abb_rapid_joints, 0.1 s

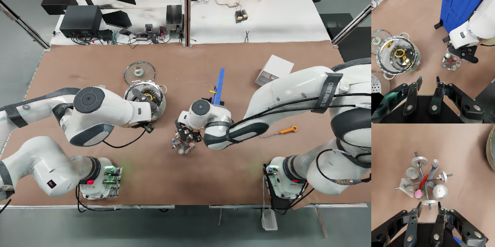R joints 44 20 23 -130 -13 151 -35, 195 -14 78, -3 6 -100, 92 40 0, 44. L joints -46 -42 -19 -160 -10 133 -14, 185 199 290, 18 -16 -97, -66 -75 -1, 43. Camera -51 22 935, 35 1 -94, 0 -100 -1
T_ROB_R: MoveAbsJ [43.6,19.8,22.9,-130.0,-13.1,150.8,-35.2], vmax, fine, tool0;
T_ROB_R: g_MoveTo 43.9;
T_ROB_L: MoveAbsJ [-45.8,-42.5,-18.9,-160.2,-9.7,132.5,-14.3], vmax, fine, tool0;
T_ROB_L: g_MoveTo 43.2;

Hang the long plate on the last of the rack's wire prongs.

T_ROB_R: MoveAbsJ [43.6,19.8,22.9,-130.0,-13.2,150.8,-35.1], vmax, fine, tool0;
T_ROB_R: g_MoveTo 56.9;
T_ROB_L: g_MoveTo 43.5;
